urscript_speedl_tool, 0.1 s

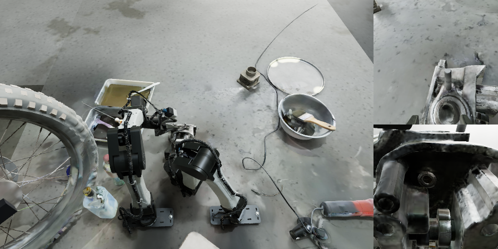R -29 920 496, 7 15 99, 100 -4 -6, 93. L -58 825 553, 86 46 21, 16 14 -98, 34. Camera 968, 0 83 56, 100 1 0

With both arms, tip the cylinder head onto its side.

speedl(in_tool([-0.006, 0.000, 0.001, 0.00, -0.05, 0.02]), a=5) # right
rq_move(0) # right
speedl(in_tool([0.000, 0.000, 0.000, -0.02, -0.02, -0.03]), a=5) # left
rq_move(161) # left
